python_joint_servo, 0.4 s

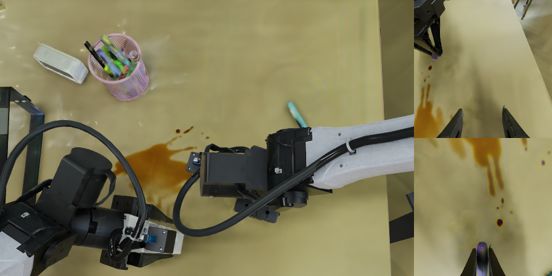R joints 70 109 70 -41 5 15, 140 -51 37, 13 14 -98, 82 -58 3, 12. L joints -50 88 40 -20 42 62, 109 99 74, -31 -66 -69, -87 49 -7, 44. Camera 5 2 873, 28 -1 -96, -32 -94 -8
right.servo_j([1.223, 1.896, 1.218, -0.717, 0.084, 0.259])
right.gripper.move(0.012)
left.servo_j([-0.869, 1.527, 0.705, -0.343, 0.730, 1.087])
left.gripper.move(0.044)

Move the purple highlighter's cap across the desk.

right.servo_j([1.291, 1.952, 1.207, -0.599, 0.065, 0.202])
right.gripper.move(0.000)
left.servo_j([-1.066, 1.516, 0.654, -0.187, 0.675, 0.807])
